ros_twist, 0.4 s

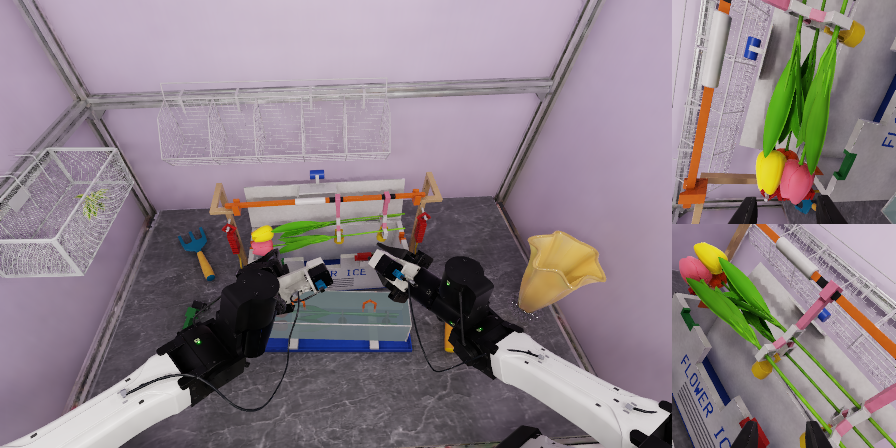R 340 -90 266, 76 64 -9, 55 -57 61, 30. L 322 104 281, 95 -14 -29, -32 -30 -90, 36. Camera -62 11 809, 67 -3 -74, -5 -100 -1

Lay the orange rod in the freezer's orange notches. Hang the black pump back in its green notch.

right_twist: {linear: {x: 0.026, y: 0.065, z: 0.062}, angular: {x: -0.44, y: -0.16, z: -0.08}}
right_gripper: {position: 0.030}
left_twist: {linear: {x: -0.027, y: 0.120, z: -0.079}, angular: {x: -0.38, y: 0.25, z: 0.15}}
left_gripper: {position: 0.036}
